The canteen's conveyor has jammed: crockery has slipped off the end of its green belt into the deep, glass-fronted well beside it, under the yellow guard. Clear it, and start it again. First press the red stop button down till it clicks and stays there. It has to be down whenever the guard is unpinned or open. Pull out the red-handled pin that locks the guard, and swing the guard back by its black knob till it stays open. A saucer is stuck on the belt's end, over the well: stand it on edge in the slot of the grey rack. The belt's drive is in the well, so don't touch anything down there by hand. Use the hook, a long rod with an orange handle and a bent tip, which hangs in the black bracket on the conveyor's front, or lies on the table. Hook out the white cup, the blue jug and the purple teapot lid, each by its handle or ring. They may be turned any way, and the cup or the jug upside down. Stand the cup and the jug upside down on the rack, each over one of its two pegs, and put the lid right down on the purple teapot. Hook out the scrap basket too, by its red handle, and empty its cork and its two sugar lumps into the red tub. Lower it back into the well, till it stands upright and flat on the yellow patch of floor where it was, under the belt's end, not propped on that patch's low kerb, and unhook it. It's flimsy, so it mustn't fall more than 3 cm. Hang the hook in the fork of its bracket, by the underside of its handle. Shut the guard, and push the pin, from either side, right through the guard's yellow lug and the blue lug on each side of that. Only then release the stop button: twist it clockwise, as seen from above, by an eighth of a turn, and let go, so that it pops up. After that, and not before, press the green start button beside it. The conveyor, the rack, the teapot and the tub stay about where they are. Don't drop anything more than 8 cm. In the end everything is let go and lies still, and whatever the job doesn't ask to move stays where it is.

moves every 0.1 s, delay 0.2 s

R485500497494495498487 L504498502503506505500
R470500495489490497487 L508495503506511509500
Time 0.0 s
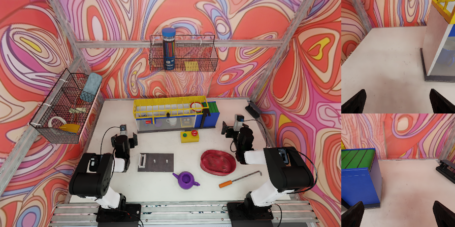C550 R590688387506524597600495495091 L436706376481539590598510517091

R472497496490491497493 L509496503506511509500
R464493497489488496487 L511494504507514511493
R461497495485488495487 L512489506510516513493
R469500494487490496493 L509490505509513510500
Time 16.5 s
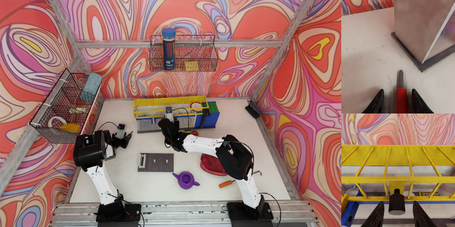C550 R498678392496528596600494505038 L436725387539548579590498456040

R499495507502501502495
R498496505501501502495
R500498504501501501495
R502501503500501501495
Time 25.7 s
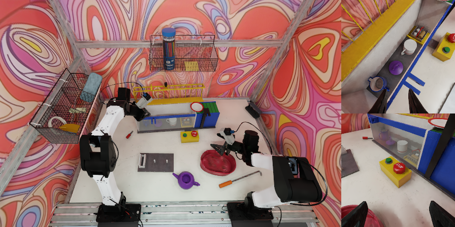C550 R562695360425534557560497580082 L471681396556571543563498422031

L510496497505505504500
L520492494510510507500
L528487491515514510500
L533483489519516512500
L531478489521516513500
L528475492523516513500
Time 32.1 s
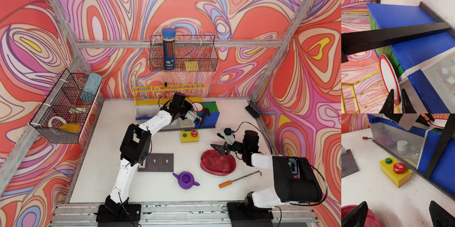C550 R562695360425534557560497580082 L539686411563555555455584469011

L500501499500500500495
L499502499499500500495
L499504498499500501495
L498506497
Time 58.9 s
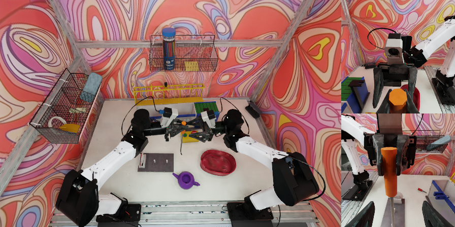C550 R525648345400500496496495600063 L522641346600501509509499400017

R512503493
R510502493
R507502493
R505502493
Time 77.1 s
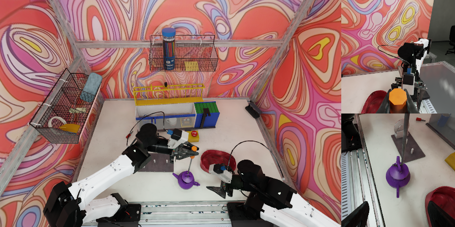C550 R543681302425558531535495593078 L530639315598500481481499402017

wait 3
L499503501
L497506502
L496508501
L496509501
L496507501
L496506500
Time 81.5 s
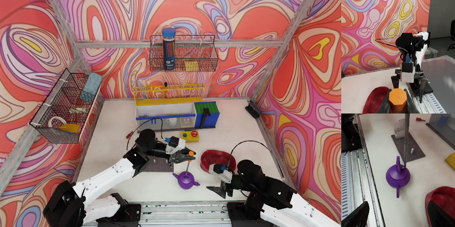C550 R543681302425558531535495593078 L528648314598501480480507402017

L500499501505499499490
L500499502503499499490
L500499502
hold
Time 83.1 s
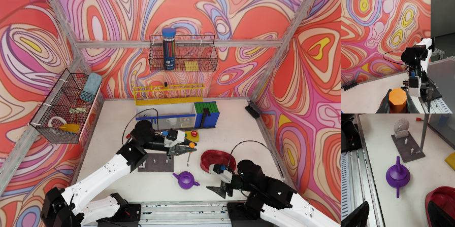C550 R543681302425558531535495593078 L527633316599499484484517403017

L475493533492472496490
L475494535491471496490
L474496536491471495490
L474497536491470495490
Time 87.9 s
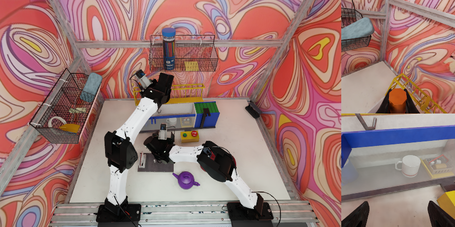C550 R492702381513535593599495488078 L464639407433524570566476571017

L507513500498497503490
L505513500498497504490
L505513500498497504490
L504510499498497504490
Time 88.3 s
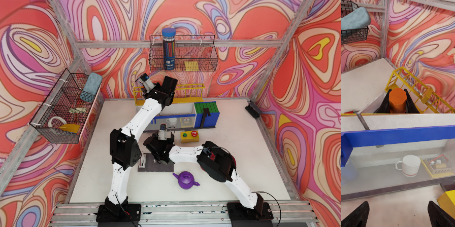C550 R492702381513535593599495488078 L468646409432526569566481573017

L504508498499497503490
L503508499499498503490
L503506499499498503490
L503505499499498503490
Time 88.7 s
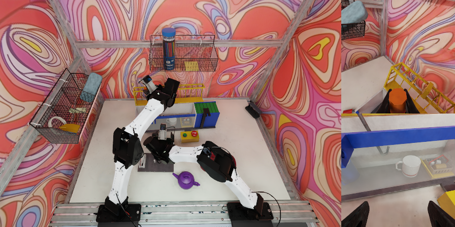C550 R492702381513535593599495488078 L469651410432526568566483573017

L503506499499497503490
L502505498499497503490
L500501497499497503490
L498498495500497503490
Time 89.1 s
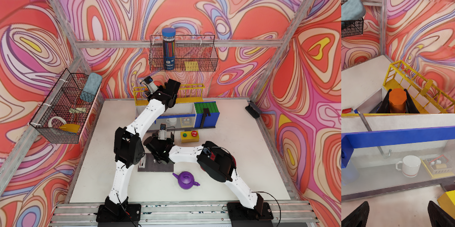C550 R492702381513535593599495488078 L471653411432527568567484573017

L498496495500497503490
L498496496500498503490
L499497496500498503490
L499499498
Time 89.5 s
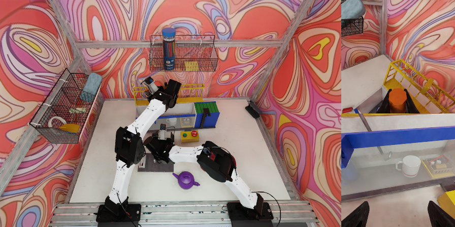C550 R492702381513535593599495488078 L471653411431527568566484573017

hold
hold
hold
hold
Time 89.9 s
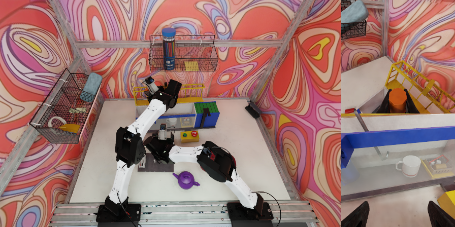C550 R492702381513535593599496488078 L470652410430525567565486574017

hold
L504511501
L508520501
L508521501
L509525501
L507524502
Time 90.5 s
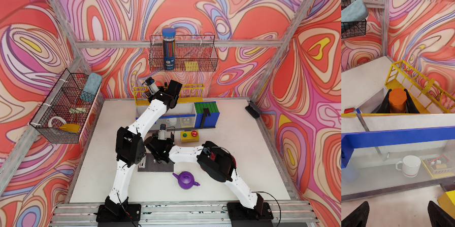C550 R492702381513535593599496488078 L471653410429525566565486574017

L506522501
L504518501
L504516500
L503514500
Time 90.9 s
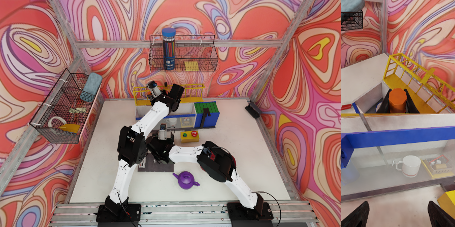C550 R492702381513535593599496488078 L473659410430525567566486574017

L503515500
L503516500
L504516500
L504516500
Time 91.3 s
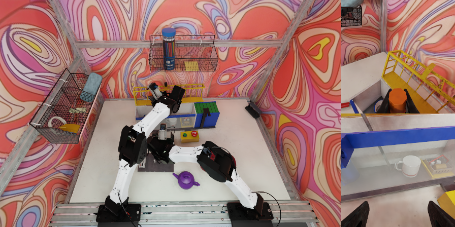C550 R492702381513535593599496488078 L475662410430525567565485574017

L502513499
L501510499
L500508499
L500506499
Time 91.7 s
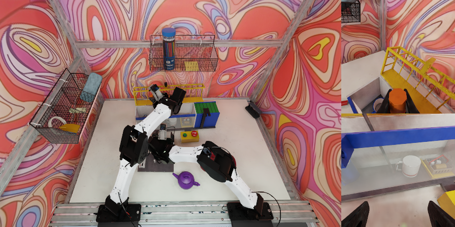C550 R492702381513535593599496488078 L476665411430525567565486574017

L500506499
L500506499
L500506499501500499490
L500504500503499497490
L500501500504499496490
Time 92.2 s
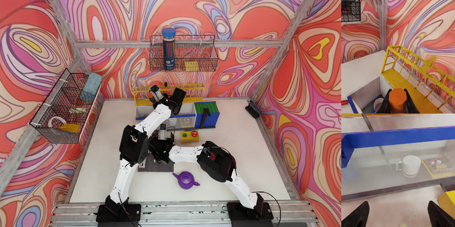C550 R492702381513535593599496488078 L476666411430525567565486574017

L500496500506498494490
L500496500506498494490
L500496500506498494490
L500496500504499496490
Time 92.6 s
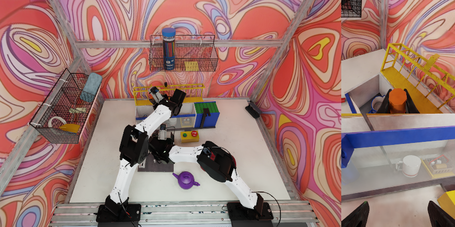C550 R492702381513535593599496488078 L476667410430525566564481575017

L500496501503499497490
L500496501
L500496501
L500495500
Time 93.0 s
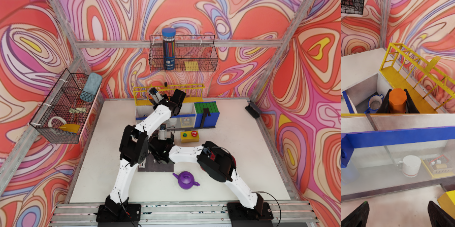C550 R492702381513535593599496488078 L476668410430525566562476575017

L500495500
L500496500
hold
hold
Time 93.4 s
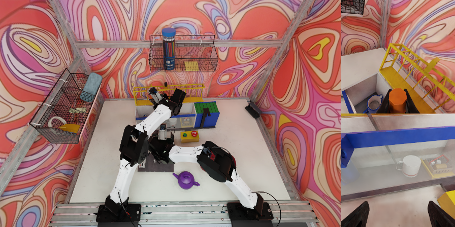C550 R492702381513535593599496488078 L476667410430525566561475575017

hold
hold
hold
L500495500
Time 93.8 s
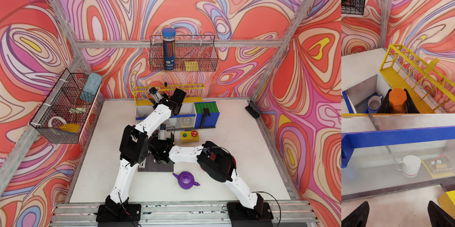C550 R492702381513535593599496488078 L476666410429525566561475575017

L499490500
L501484499500502500490
L502481498500503501490
R495489495505493501500 L507479495502506502490
R490478490509487502500 L512472493505508502490
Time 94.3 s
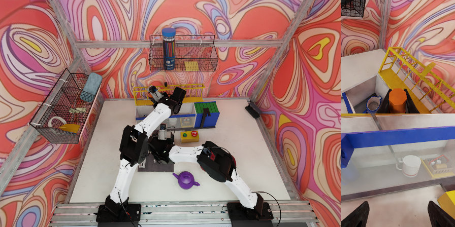C550 R492702381513535593599496488078 L476664411430525567562474575017

R486468485513482503500 L516464490507510502490
R479454483516480505500 L517455491510510501490
R474445484518478508500 L516443493512510502490
R475444484519478508500 L514436494511510503490
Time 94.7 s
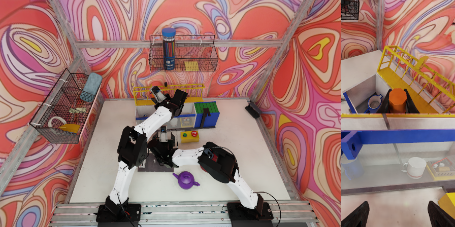C550 R491701377503530595600495498078 L480663409434522571568478570017

R477446483518477507500 L511428496510509506490
R478447482518477506500 L509423495509509507490
R478444480518477506500 L506420494508508508490
R478441479519476506500 L504417492507508508490
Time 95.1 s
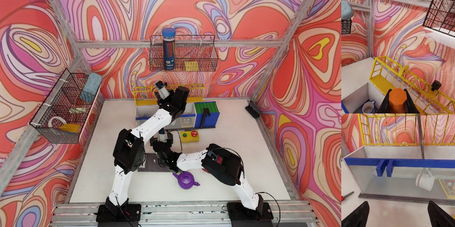C550 R485690373485517597599498516078 L485652409439515578575477562017

R480442479518478506500 L502413491508507507490
R486457483513484504500 L500428490508506503490
R488459484512485504500 L498428489507506503490
R491470486509488502500 L496431488506506504490
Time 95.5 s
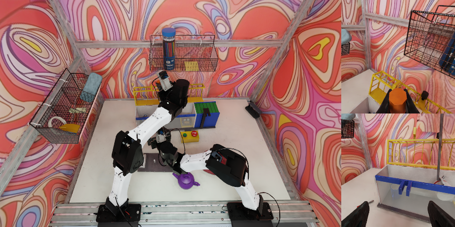C550 R480676368465501594594499535078 L487636409442507581580484558017

R494475488507490501500 L497428487506507504490
R497481490505492501500 L497439487505507504490
R499487493504495501500 L489449478503506504490
R501492495503496501500 L482459469501506504490
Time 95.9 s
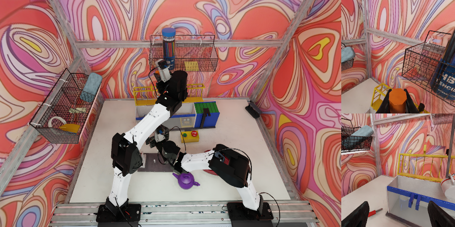C550 R476667365454491588589498546078 L486618407443501582581486557017

R502495496502498500500 L480464468501506503490
R503496496 L477466464501506502490
R503497496 L476469464500506502490
R503496497 L480479469499506503490
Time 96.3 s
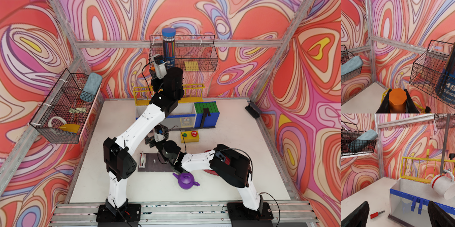C550 R476665364452489587587497548078 L481609400443500582582490556017

R502494498 L481481471498506503490
R501495499 L482484474498505503490
R500498500 L484487476498505503490
L487489481498505503490
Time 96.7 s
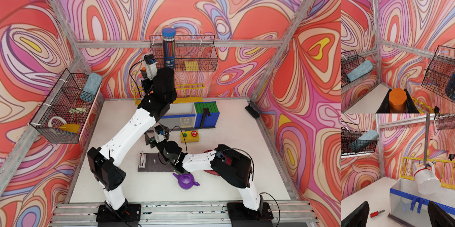C550 R476664363451488586587497549078 L474604390444500583582493556017

R500502501 L489490483499505502490
R500502501 L491491485499505502490
R500502500 L492493486499505502490
R499502500 L493492487500505502490
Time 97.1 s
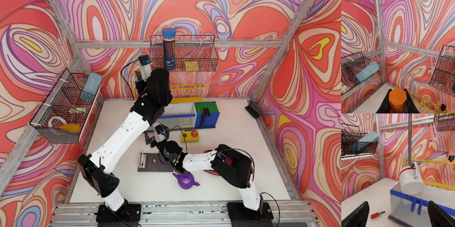C550 R477664363451488586587497549078 L470602385444501583583496556017

L493491488500505501490
R500502501 L494491488500505501490
R500502500 L494491488500505501490
L494491488501506500490
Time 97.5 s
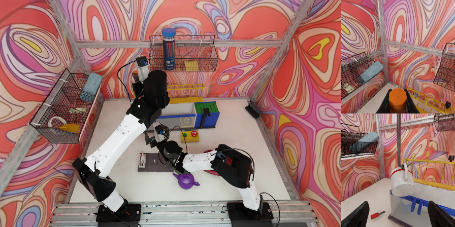C550 R477664363451488586587497549078 L467602382444502583583500556017

L495492491501505500490
R500502501 L497493493502505500490
R500502501 L500494496502505500490
L500494496502505500490
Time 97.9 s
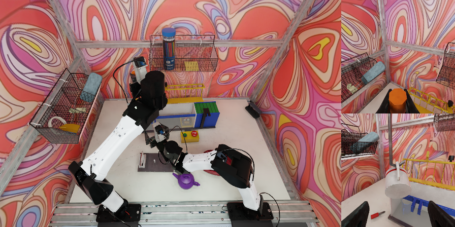C550 R477664363451488586587497549078 L466601380444502583583501556017

L500492496503505499490
L499491496503505498490
L499491496503504498490
L500493497502503498490
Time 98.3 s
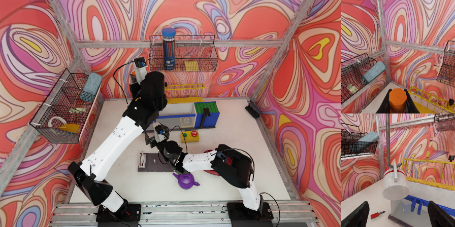C550 R477664363451488586587497549078 L466602380444502583583503555017

L501496499
hold
L501501502
hold
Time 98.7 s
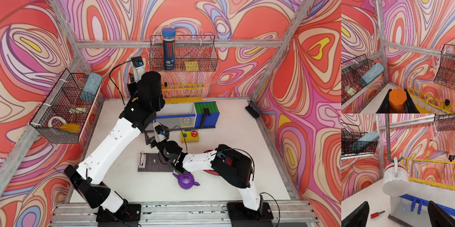C550 R476664363451488586587497549078 L466599378448501585585500552017

hold
hold
hold
hold
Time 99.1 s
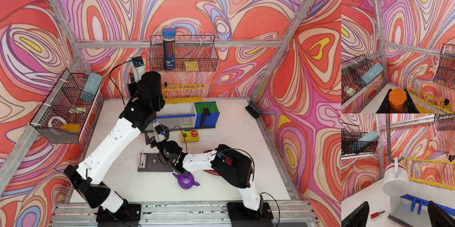C550 R476664363451488586587497549078 L466599378448501585585500552017

hold
hold
L501502501
L501502502
